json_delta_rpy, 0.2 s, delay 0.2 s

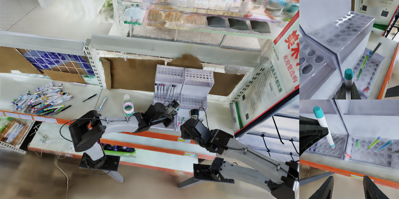R 185 -135 147, 61 23 -76, 14 -97 -19, 48. L 261 -76 157, 52 -74 -43, -82 -58 0, 9. Camera -157 44 926, 54 3 -84, 9 -100 2

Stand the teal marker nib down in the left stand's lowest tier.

{"right": {"grip": 0.53}, "left": {"position": {"x": -1.1, "y": 2.1, "z": -9.0}, "grip": 0.03}}
